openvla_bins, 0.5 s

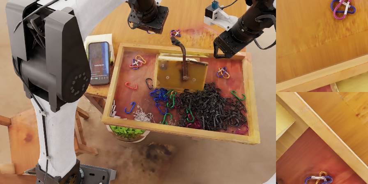R 265 -129 550, -4 26 97, 79 -58 19, 53. L 51 -206 582, 27 15 95, 89 35 -30, 46. Camera 558, -8 -40 -91

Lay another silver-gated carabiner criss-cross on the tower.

146 153 138 119 131 122 140 165 103 152 171 179 192 119
